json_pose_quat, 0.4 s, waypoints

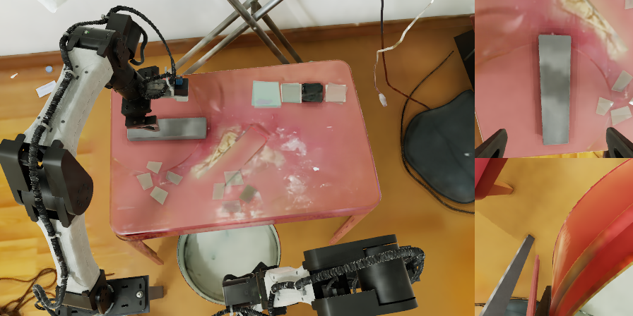R -16 -72 -95, 0 -2 -100, 73 68 -1, 4. L 403 148 121, -4 -25 -97, -100 8 2, 94. Camera 3 -9 856, 33 -3 -94, -11 -99 -1
{"right": {"position": [-0.016, -0.072, -0.095], "rotation": [0.003, 0.401, 0.916, -0.010], "gripper": 0.004}, "left": {"position": [0.403, 0.148, 0.121], "rotation": [0.101, 0.675, -0.727, 0.080], "gripper": 0.094}}

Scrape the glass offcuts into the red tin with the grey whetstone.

{"right": {"rotation": [0.000, 0.407, 0.914, -0.005], "gripper": 0.000}, "left": {"position": [0.403, 0.145, 0.091], "rotation": [0.096, 0.673, -0.729, 0.080]}}
